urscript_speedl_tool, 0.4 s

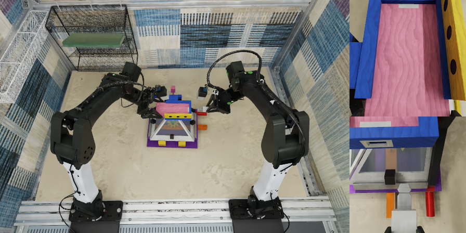R 132 748 481, -57 82 7, 6 -4 100, 19. L -73 729 470, 71 71 -1, -3 2 -100, 70. Camera 898, -2 86 51, 100 2 0

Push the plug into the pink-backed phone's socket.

speedl(in_tool([0.020, -0.002, 0.017, 0.00, 0.00, -0.01]), a=5) # right
rq_move(255) # right
speedl(in_tool([0.000, -0.001, 0.000, 0.00, 0.00, 0.00]), a=5) # left
rq_move(178) # left
